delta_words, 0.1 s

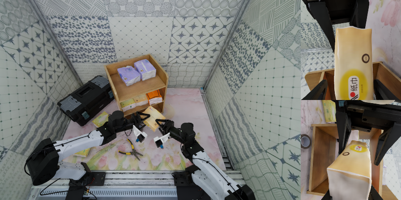R 46 661 358, -78 14 60, -10 -99 9, 39. L -21 652 376, 89 22 39, -21 98 -8, 73. Camera 881, 0 78 63, 100 0 0

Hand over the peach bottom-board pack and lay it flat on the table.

R right 0 tipaway 0 close 39 L right 3 down 4 tipnear 1 tipleft 1 close 42
